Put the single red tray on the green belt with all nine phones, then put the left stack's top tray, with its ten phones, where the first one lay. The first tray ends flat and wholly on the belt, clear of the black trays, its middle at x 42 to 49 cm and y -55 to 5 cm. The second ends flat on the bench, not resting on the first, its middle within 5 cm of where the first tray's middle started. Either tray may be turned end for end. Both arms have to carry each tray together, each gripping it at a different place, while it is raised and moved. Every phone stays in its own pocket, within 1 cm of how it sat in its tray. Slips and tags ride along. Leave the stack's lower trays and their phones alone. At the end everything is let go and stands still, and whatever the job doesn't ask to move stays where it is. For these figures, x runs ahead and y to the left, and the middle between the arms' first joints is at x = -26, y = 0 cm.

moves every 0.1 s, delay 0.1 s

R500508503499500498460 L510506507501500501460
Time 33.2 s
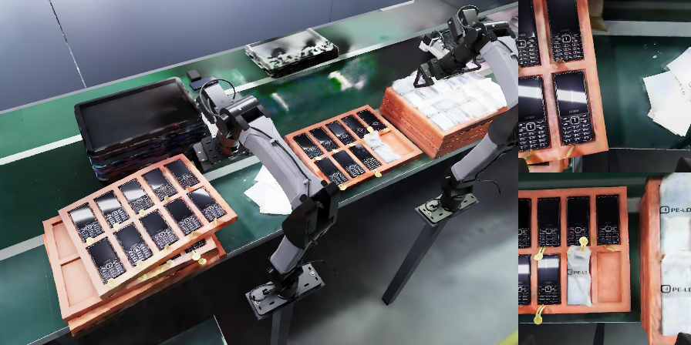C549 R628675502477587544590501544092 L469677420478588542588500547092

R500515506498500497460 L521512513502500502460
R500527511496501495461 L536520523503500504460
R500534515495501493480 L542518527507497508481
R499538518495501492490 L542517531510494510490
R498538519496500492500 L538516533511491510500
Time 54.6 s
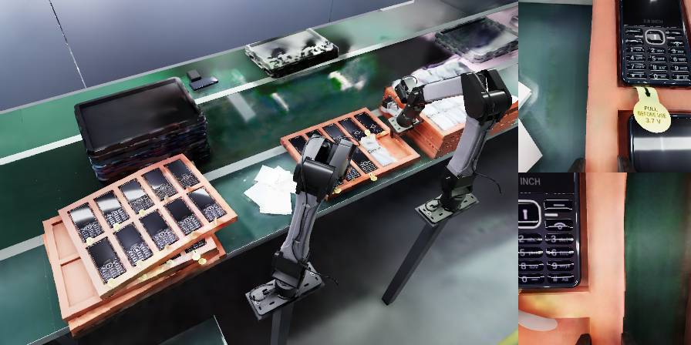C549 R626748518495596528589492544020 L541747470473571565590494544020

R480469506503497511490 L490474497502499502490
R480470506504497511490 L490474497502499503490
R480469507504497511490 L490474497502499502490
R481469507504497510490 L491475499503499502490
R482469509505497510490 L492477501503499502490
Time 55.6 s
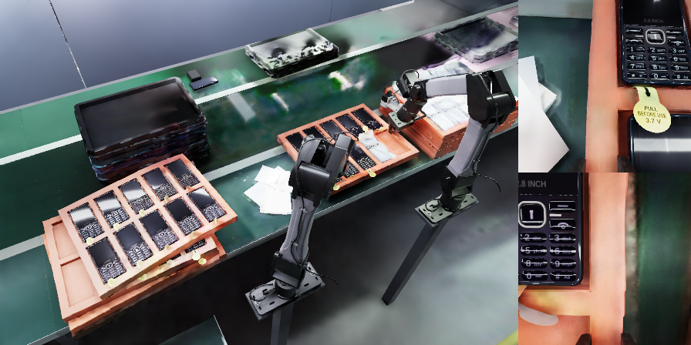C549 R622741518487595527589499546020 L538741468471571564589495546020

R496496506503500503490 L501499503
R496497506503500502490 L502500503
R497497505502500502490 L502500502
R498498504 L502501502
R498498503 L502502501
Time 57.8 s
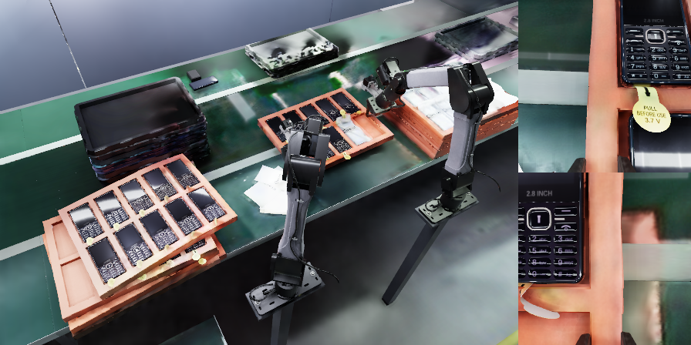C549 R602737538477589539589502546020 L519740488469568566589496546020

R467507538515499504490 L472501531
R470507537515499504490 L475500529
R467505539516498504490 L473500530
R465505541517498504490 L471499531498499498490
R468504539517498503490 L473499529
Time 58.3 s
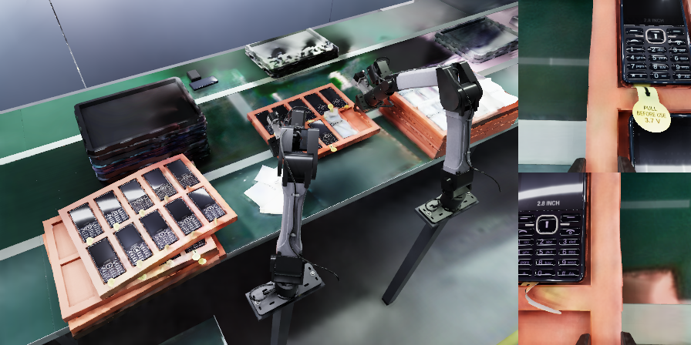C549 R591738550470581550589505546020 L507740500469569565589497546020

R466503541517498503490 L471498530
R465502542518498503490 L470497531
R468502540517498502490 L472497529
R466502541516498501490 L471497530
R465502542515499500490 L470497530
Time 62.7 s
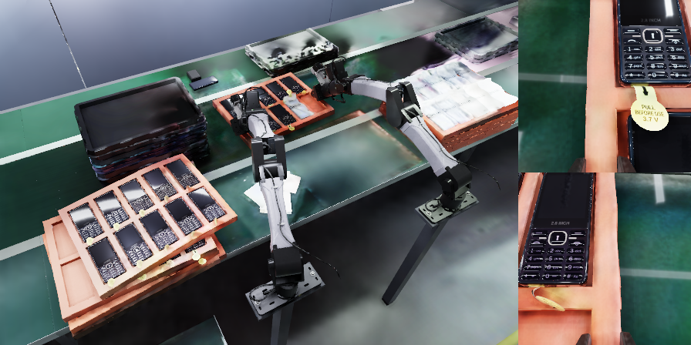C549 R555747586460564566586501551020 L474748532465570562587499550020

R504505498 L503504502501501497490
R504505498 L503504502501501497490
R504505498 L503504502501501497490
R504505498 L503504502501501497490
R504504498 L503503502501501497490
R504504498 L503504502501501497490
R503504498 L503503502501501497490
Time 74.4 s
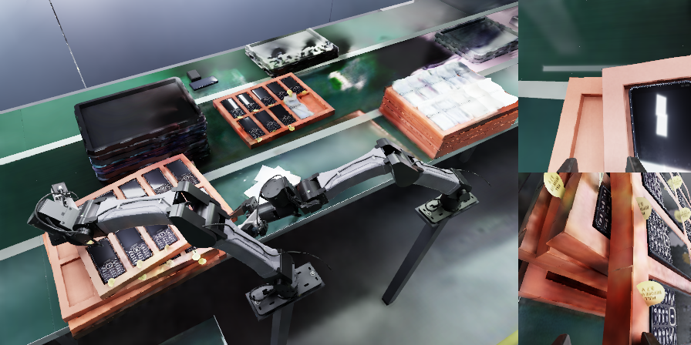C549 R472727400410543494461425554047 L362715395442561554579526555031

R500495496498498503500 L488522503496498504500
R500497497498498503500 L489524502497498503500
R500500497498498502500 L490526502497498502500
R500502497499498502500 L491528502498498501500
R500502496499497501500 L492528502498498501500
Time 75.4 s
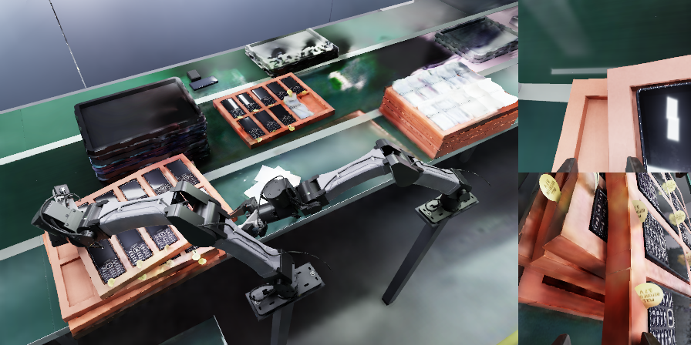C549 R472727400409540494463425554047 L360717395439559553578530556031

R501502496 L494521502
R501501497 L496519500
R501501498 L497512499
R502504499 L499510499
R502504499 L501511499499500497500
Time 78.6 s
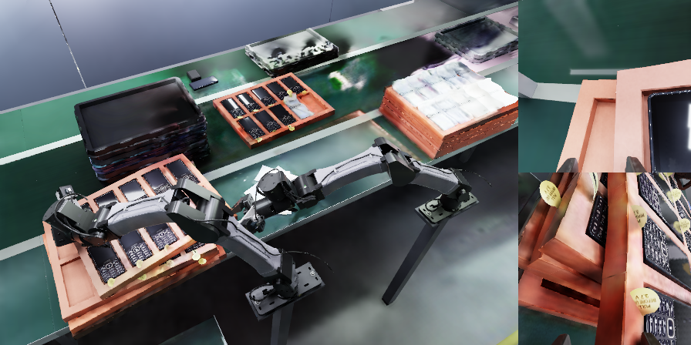C549 R470726401411542486457427554047 L359720396431555547570537560031

R492506512502506503500 L525515519511507478500
R494506510502506503500 L524517519513508476500
R495507509502506503500 L524518517514508476500
R496507508502506503500 L523519515514507476500
R496506508502506503500 L521519513513507477500
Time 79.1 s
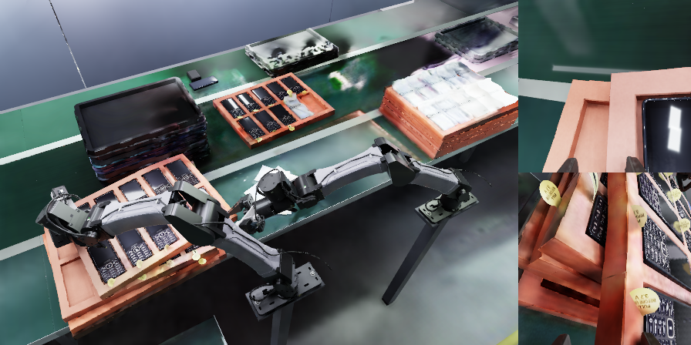C549 R470726401410542486458427554047 L359720397438558552574524563031

R496506508502506502500 L519520511512507478500
R496506510502506502500 L516520508511506479500
R496506510502506502500 L513520505510505479500
R496506510502506501500 L511519503508504481500
R496506509502506501500 L511517501506504483500
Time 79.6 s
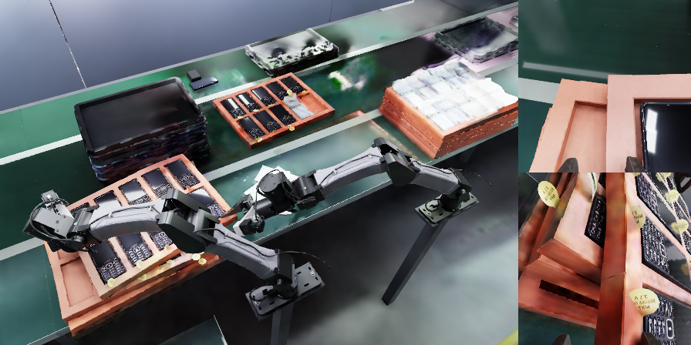C549 R470726401410541486459427554047 L357721398449559563579504561031

R496506510502506501500 L513517501503503486500
R497506508502505501500 L514516501501502489500
R497506508501505501500 L514516500500501490500
R497506507501504501500 L513516500500501491500
R497506505501503501500 L513516501500501491500
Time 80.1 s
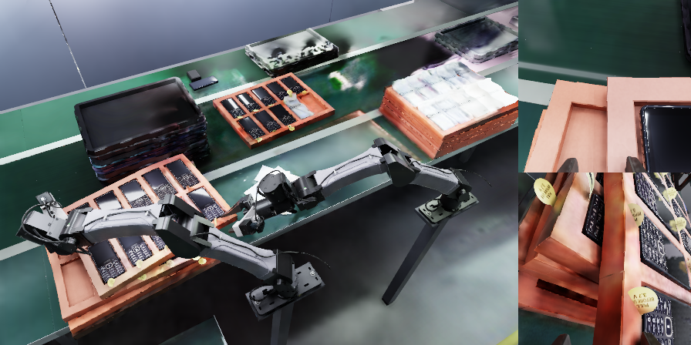C549 R470726402409541488460426554047 L357722398452559565580500560031

R498505503 L513516500500501491500
R498505503 L512515500500501491500
R499505503 L512515500500501491500
R499504502 L512514500500501491500
R500505502 L512515500500501491500
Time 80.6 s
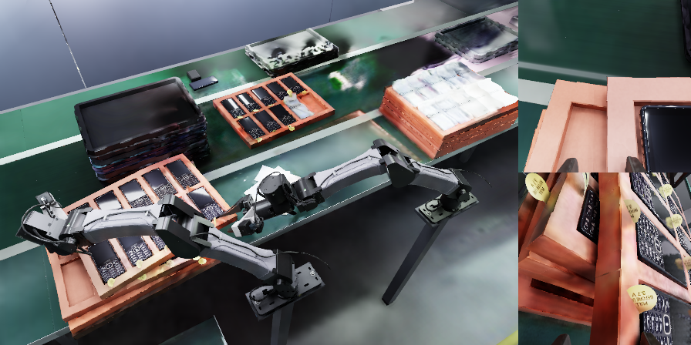C549 R469727402408539491462425554047 L357722398452559565580500560031

R500504502 L512515500500501491500
R501504502 L512515501500501492500
R500504502 L512514501500501492500
R500504501 L512515500500501492500
R501504501 L512515500500501492500
R501504501 L512514500500501492500
R500504501 L512514500500501492500
R501504501 L512514500500501492500
R501504501 L512514500500501492500
R501503501 L512514500500501492500
R501503501 L512514500500501492500
R501503501 L512507499496501496500
R500503501 L512499497491501501500
R500503501 L511497497487501507500
R500503501 L511494497483501513500
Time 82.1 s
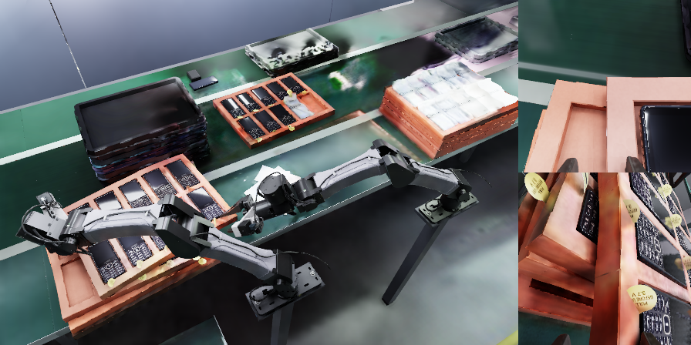C549 R469727402408539491463425554047 L357722398451559564581502559031

R501503501 L510494496481500516500
R501503501 L508495495481500516500
R501503501 L507498495485500511500
R500502501 L506500495489500505500
R500502501 L507502495493499502500
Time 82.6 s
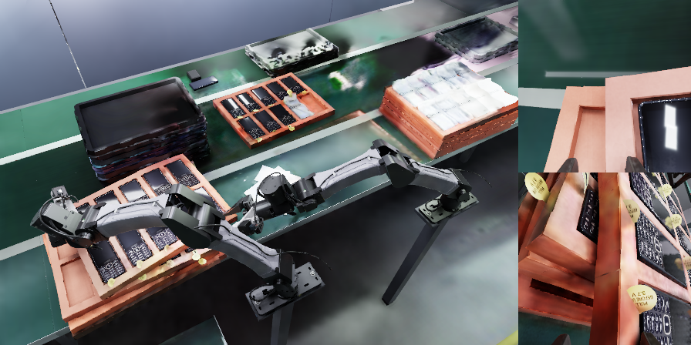C549 R469727402408539491463425554047 L358720398440558556578527556031

R501502501 L507504495494499500500
R500502501 L508501496494498500500
R501502501 L509498497494498499500
R500502501 L513498499494498499500
R500502501 L516498501495498498500
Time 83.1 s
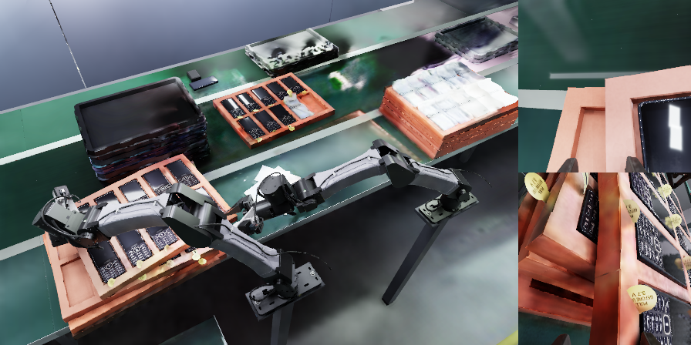C549 R469727402408539491463425554047 L358720398439557555578529556031

R501502501 L519499504495499498500
R501502501 L521499506496500496500
R500502501 L523500507497500495500
R500502501 L526500509498501494500
R500502501 L526501510499502494500
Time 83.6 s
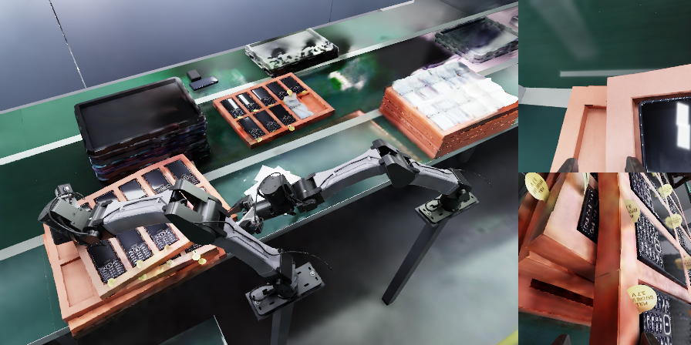C549 R469727402408539491463425554047 L359720398435557551575534557031

R500502501 L525501510499502494500
R500502501 L523502509501502491500
R500502501 L523504509503503488500
L523506509506503484500
L523507509508503481500
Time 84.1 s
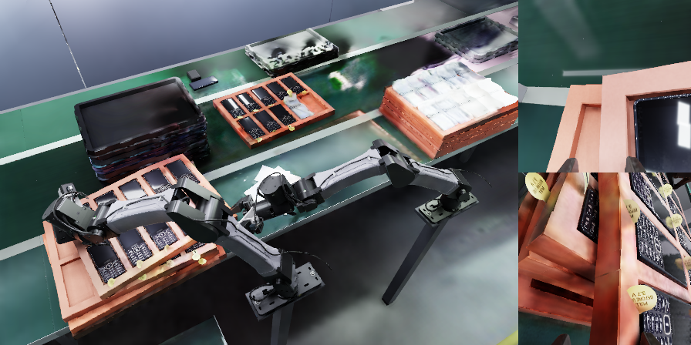C549 R469727402408539491463425554047 L360720398434556550574535558031

L522509509510503479500
L520511509512504478500
L520512509513504478500
L519513508513504478500
L517514506512504479500
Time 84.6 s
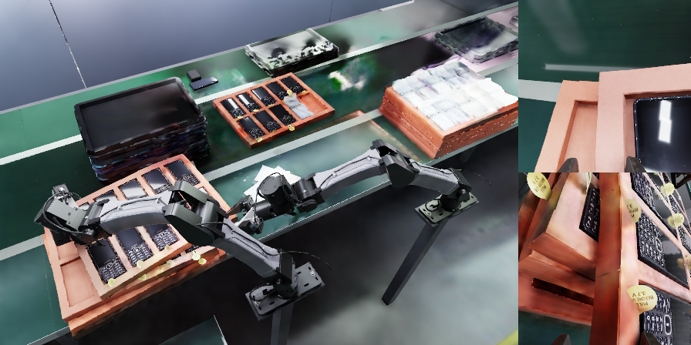C549 R469727402408539490462425554047 L360720398441560554577521560031

L515514505512504480500
L512516503511503481500
L509518500510503482500
L507515499508502484500
L505512497506501486500
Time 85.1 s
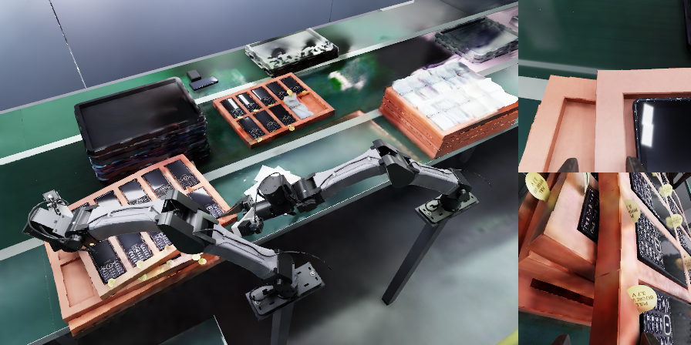C549 R469727402408539490462425554047 L359722398452561563581503559031

L506511497503500490500
L506511497501499492500
L506510497500499494500
L506510497499499494500
L505510497499499494500
L506510497499499494500
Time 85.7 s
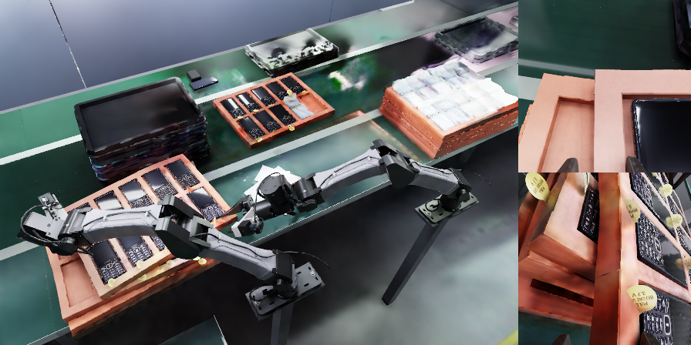C549 R469727402408539490462425554047 L359723398456561566582496558031

L506510497499499495500
L505510497499499495500
L506510497499499495500
L506510497499499495500
L506510497499499495500
L506510497499499495500
L506510497499499495500
R500498499500500500460 L504509498499499496470
R500496498500500500460 L503508499499499497470
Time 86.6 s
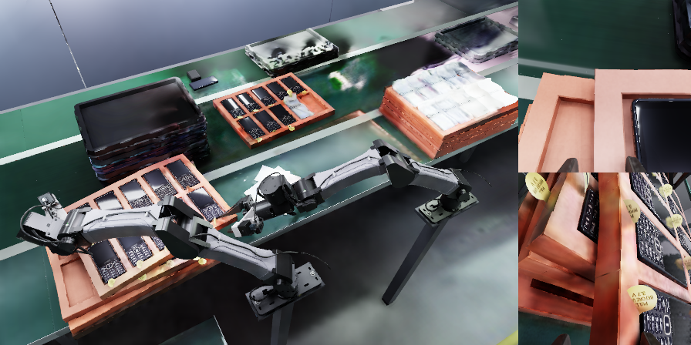C549 R469727402408538491463425555040 L360723399457561567582495557026

R501497495501500499467 L499506497498498499480
R501495493502499499467 L498504498498498500480
R501494493502499499467 L498503498498498500480
R501494493 L499502498498498500490
R503491493 L500498498498498500490
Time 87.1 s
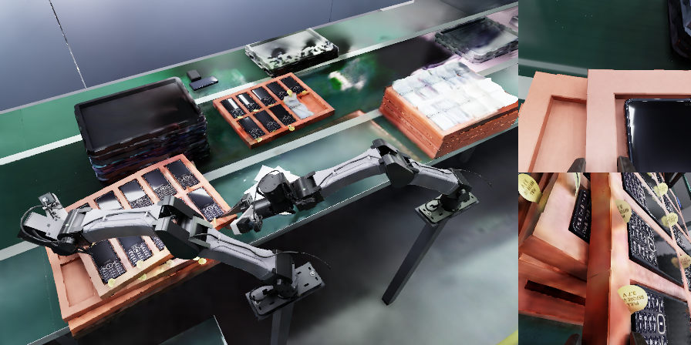C549 R469726403408539491463426556033 L360723399458561568582493557021

R504487494 L502495498498498500490
R507482495 L505489499498498500490
R510476495 L507483500498498500490
R514469496 L511476501498498500490
R517463497 L514470501498498500490
R518459497 L515466501
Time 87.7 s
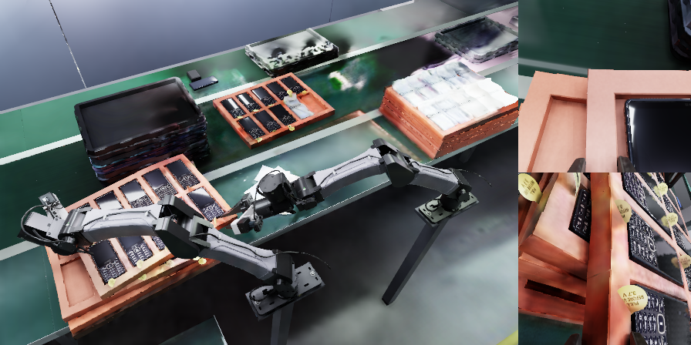C549 R469726403408539491463426556033 L361723399458561567582494557021

R518456496 L515463501
R516456495 L513463501
R515456494 L512463501
R513456492 L510463501
R513455492 L510463501
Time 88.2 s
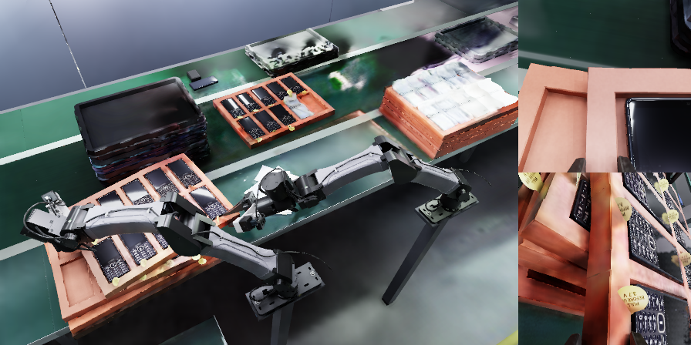C549 R471726405409540491462426556033 L362723399458564564581494559021

R513455491 L510463501
R513455491 L510463501
R512456491 L508463502501500503490
R510456490501498503490 L506464502502500503490
R508455489500497504490 L505464503503501504490
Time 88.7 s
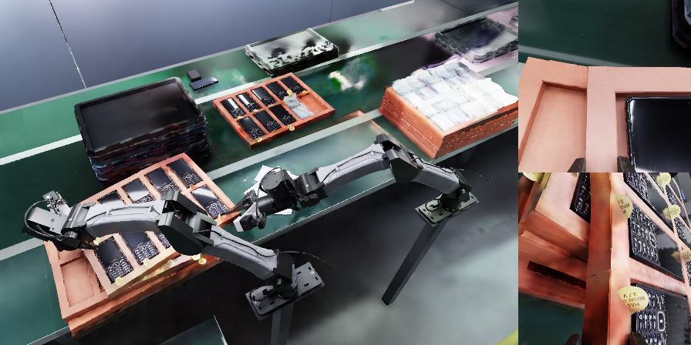C549 R472726406410543494461426556032 L364723398459566563580493560021

R506456488500497505490 L502465503504501505490
R503460491499497506490 L499466505504502507490
R499466491499497507490 L496467505505502508490
R497472491499497508490 L493468506505502509490
R494476491499498509490 L492469506505502510490
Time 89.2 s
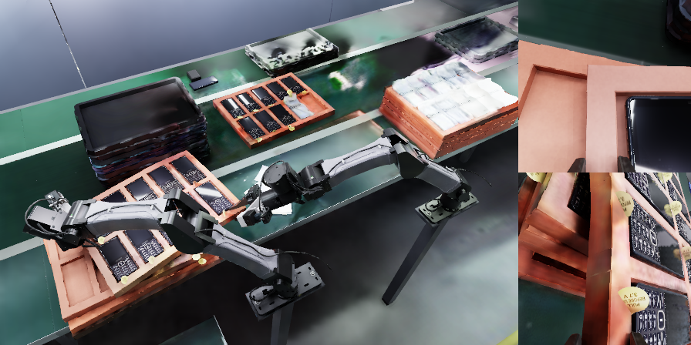C549 R475721406412547494458428555032 L367723398462570561579490561021

R494477491499498509490 L492471506505502510490
R494478492499498508490 L492472506505502509490
R494480492499498508490 L492477506504503509490
R495483493499498507490 L493484507504503507490
R496486493499498506490 L493490507503503506490
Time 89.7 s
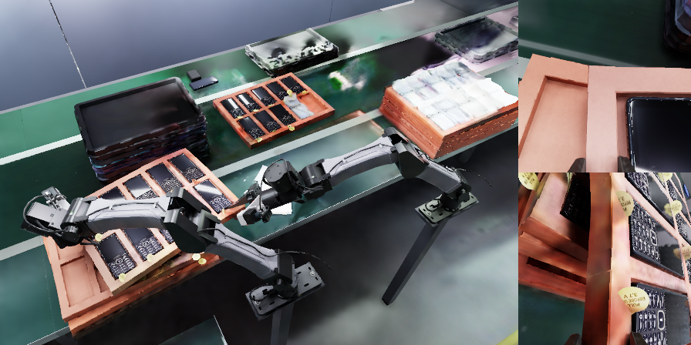C549 R475719406411545494460427555032 L367717397459567562578491561020

R496487494499498505490 L494493506502503506490
R496488494499498505490 L494495505501503505490
R497489494499498504490 L495496503500502505490
R497490495499498504490 L495498502499502504490
R498491495499498503490 L496501501498501503490
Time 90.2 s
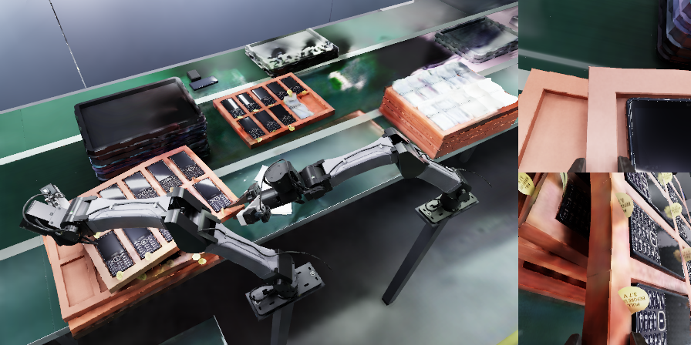C549 R474718406410543495461426555033 L366715399459564565579490560020

R498492496499498503490 L496502500497501503490
R498493496499498502490 L496504499497500502490
R498493497 L497505499497500502490
R499494497 L497505499497500502490
R499494497 L497505499497500502490
R499494497 L497505499497500502490
R499494497 L497505499497500502490
R499494497 L497505499497500502490
R499495498 L497505499497500502490
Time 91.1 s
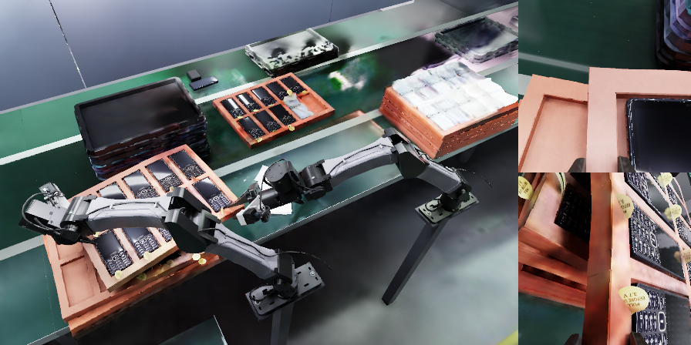C549 R474717405409542494462426555033 L366714399458563566580491559020

R499495498 L497505499497500501490
R499495498 L498505499
R499496499 L498505498
R499496499 L498505498
R499496500 L498504498
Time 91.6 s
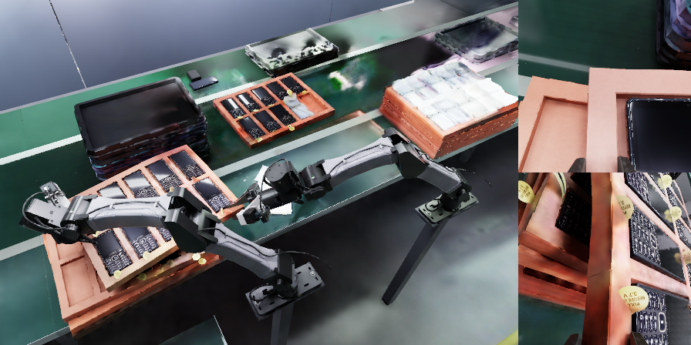C549 R474717405409542493462426556033 L366714400458563565580492559020

R499496500 L498504498
R499496500 L498504498
R501497501 L500504499
R502497502 L501505499
R505498504 L504505501
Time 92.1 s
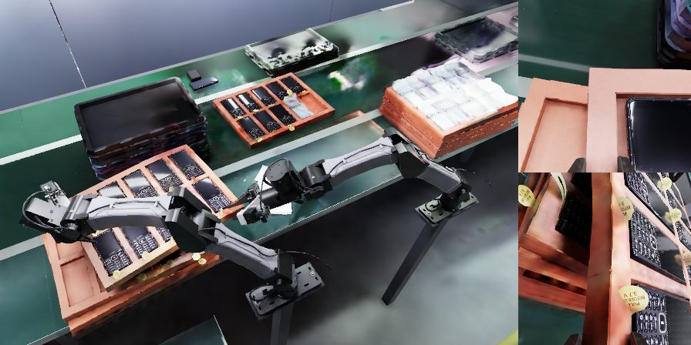C549 R474717405409541492462426556033 L366714400458563565581494559020

R508498506 L507505503
R513498508 L512505506
R518496510 L517502508500499499490
R521492513501502501490 L521493509
R523489514501502502490 L522485510
R524488516501502503490 L524482512502499502490
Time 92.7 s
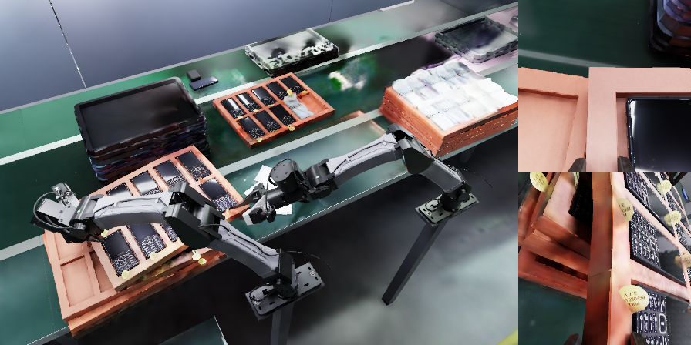C549 R480719406410544492460427556033 L371719403461566564582493557020

R526490518501503503490 L525483515502499502490
R527491520502503502490 L527486517
R528493521502504502490 L528489517
R530495523502504501490 L530490518
R531496524502505501490 L531490518502498501490
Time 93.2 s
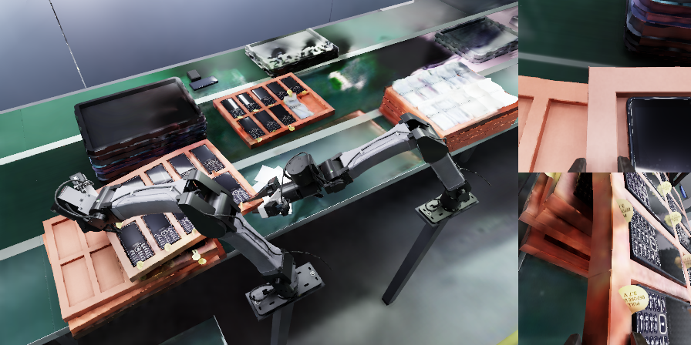C549 R489717410410543494461427556033 L380717409461565565583494556020

R533496525503505501490 L533490520503498500490
R535498526503506501490 L535491520503498500490
R537499528504506500490 L537492521503498500490
R538500529504507500490 L538493522503498499490
R539501531505508499490 L539494523503498499490
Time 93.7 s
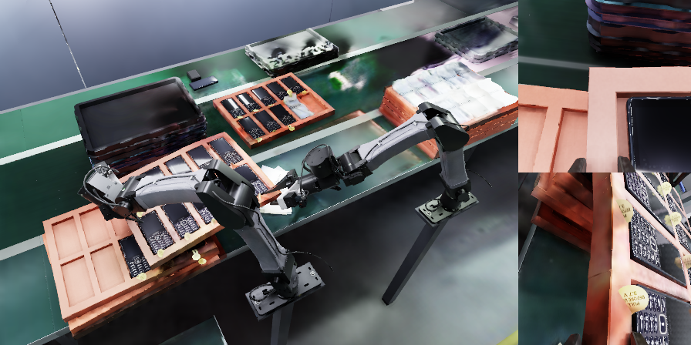C549 R502714416410544496462427557033 L394715418462565566584495554020

R540503532505508499490 L540494523502498499490
R530505527505508499490 L529496515502497499490
R530508528505508499490 L529498514502496499490
R532510530506509498490 L532500514502496499490
R532512530506508497490 L531504511501495497490
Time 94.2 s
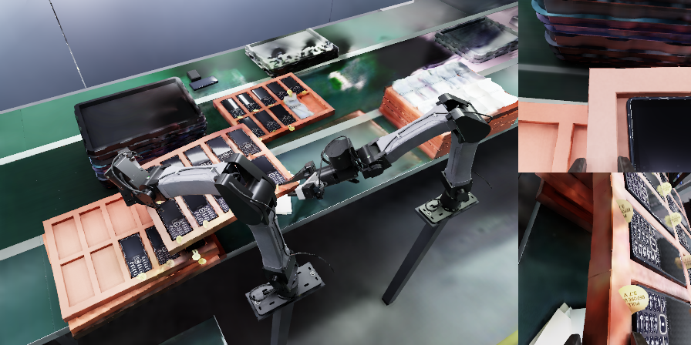C549 R515712422410544499464427558033 L406713428463563568586497551020

R534511534506509497490 L533503514501495497490
R535513536507510496490 L535503515501495496490
R535515535507510495490 L534507512501494495490
R537517537508511495490 L536509513500494495490
R539519540508512494490 L537510513500493494490
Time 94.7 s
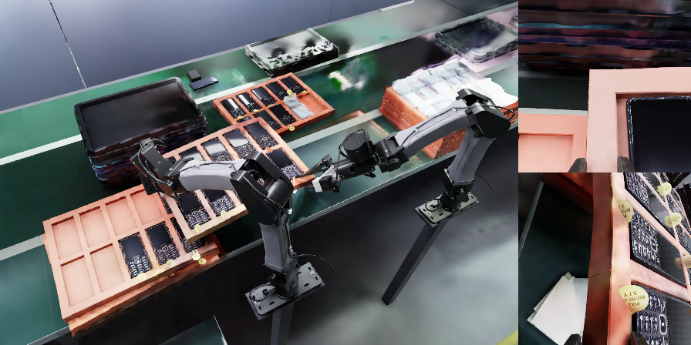C549 R527710428411545502465427559033 L419712437463562570588498548020

R537520539508512493490 L536512511499493494490
R538521542509513492490 L536513511499492494490
R539523543509513492490 L537514511499492494490
R537525542509513492490 L535515509498492494490
R539525543509514491490 L536515510498492494490
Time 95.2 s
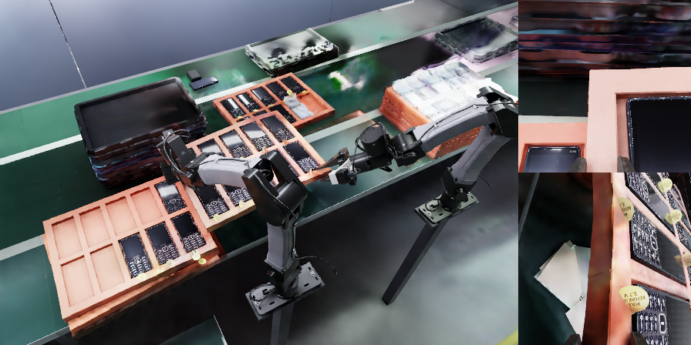C549 R542710436412547508466426559033 L434712448465561571589498546020

R539526544509514491490 L537516510498491494490
R537526542509514491490 L534516508498491494490
R538527543509514491490 L535517509499491494490
R539526544508514491490 L536517510499492494490
R536526541508514491490 L532517507499491494490
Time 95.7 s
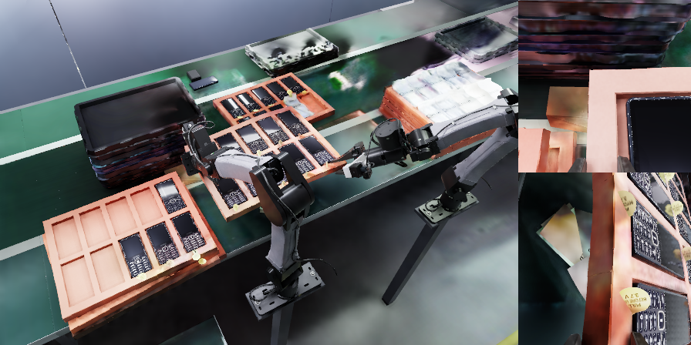C549 R553712444414549515467425558033 L445713456465562570589499546020

R538526541507514491490 L534517509499492494490
R539527542507515490490 L535517510499492495490
R537528540507514490490 L532518508499492495490
R538528540506514490490 L534519510499492494490
R539529541506515490490 L536521512499493494490
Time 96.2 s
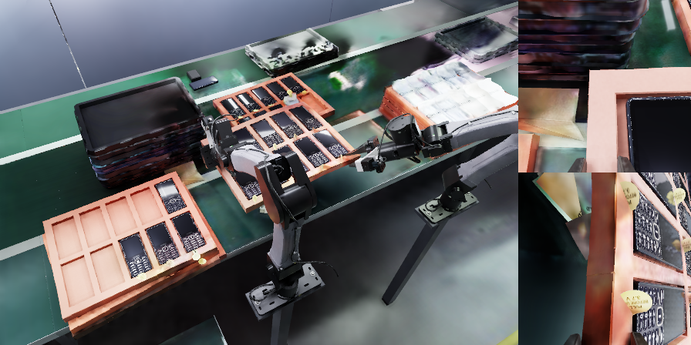C549 R565713453418551523468423556033 L458714464464562570588500547020

R538529539505514490490 L534523512499493494490
R540530538504514489490 L536525515499493494490
R542531539503515489490 L538528518499494493490
R537531534502515490490 L533528516498495493490
R538531533502515490490 L535525518499496494490
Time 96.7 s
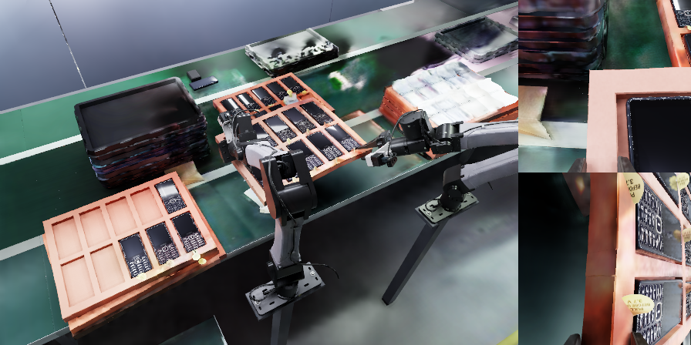C549 R577716463422554532468422553033 L470716470461562568587500549020

R540529536503516490490 L536521520499496495490
R543528538503517490490 L540517524500496495490
R544528538503517490490 L541517526501496495490
R543528534502516490490 L540518522500496495490
R542530532501515491490 L539519520500496496490
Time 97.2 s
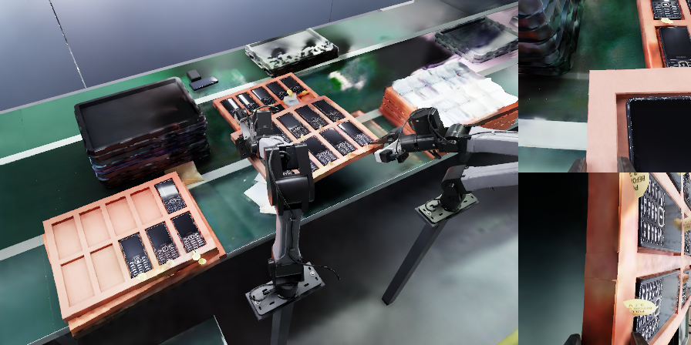C549 R589719472428556541468420551033 L482720478462563568587500550020

R542530529500515491490 L539519518499497496490
R541531527499515491490 L538520517499497496490
R541531525498515491490 L538520515498497496490
R541532523497515491490 L538521513498497496490
R542534521497515491490 L538522511497497496490
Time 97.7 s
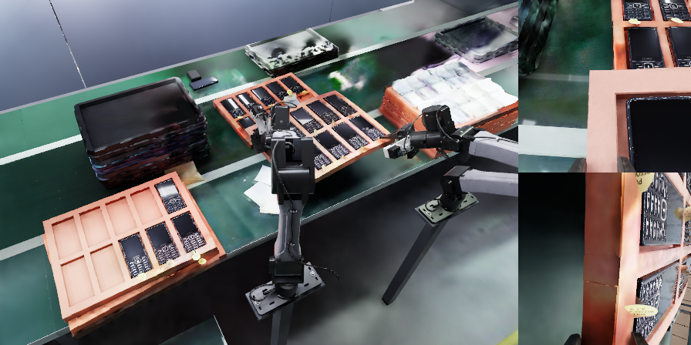C549 R601721481434555551469418548033 L494722487462561569587498550020

R541535518496515491490 L538524508497496496490
R542536516495515491490 L538525506496497496490
R542536514495514491490 L539526505496497496490
R542537512494514492490 L539526504495497496490
R541538511494514492490 L539526504495497496490
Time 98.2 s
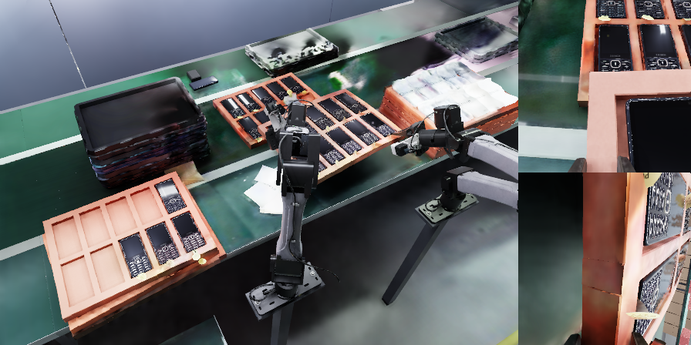C549 R613723488442555560470417546033 L506724493461560570587498550020

R540540510493514492490 L537528502495497497490
R539541509493513492490 L536529501495497497490
R538544508492512494490 L534531500496497497490
R536544508492510495490 L533531501496497497490
R530547506492508496490 L528534499496497498490
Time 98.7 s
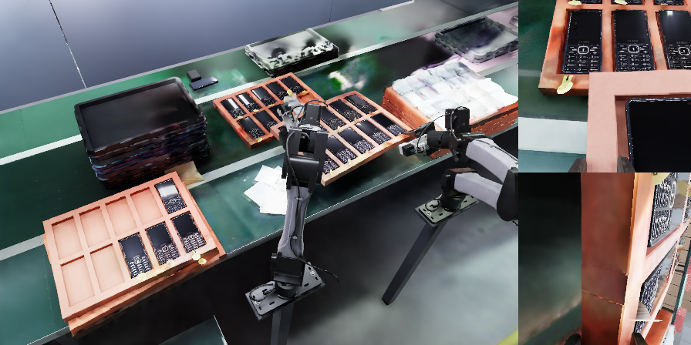C549 R624727492450555567470416546033 L517729497462562569587497550020

R526550504491507497490 L524536498497497498490
R522552501491508497490 L518537496497497498490
R519550499491508496490 L516536497498498498490
R517541498492508496490 L514528498
R517538498493509495490 L513524499
